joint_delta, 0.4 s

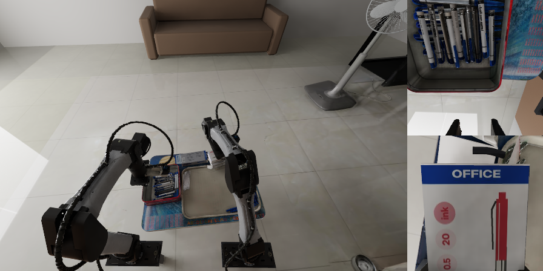R joints 19 129 115 -76 20 90, 432 -144 96, 10 -32 -94, -95 -33 1, 56. L joints -7 84 75 -81 0 73, 242 203 162, -1 0 -100, -99 -17 1, 30. Camera -53 -47 824, 64 0 -76, 1 -100 1

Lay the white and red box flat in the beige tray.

R500499554442498500495 L500500500500500500501
